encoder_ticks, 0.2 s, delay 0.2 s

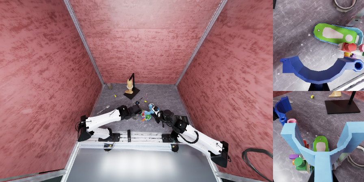R joints 51 36 28 -22 1 0, 175 -104 177, 57 64 -51, 76 -65 2, 14. L joints -64 74 64 -56 -16 -34, 173 63 179, 43 -23 -88, -45 -89 2, 8. Camera -130 52 873, 64 0 -77, 1 -100 1
2623,2461,2361,1801,2063,2046,14,1324,2886,2773,1415,1866,1667,8

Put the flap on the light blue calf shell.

2630,2464,2361,1804,2062,2042,0,1325,2886,2782,1428,1870,1665,0
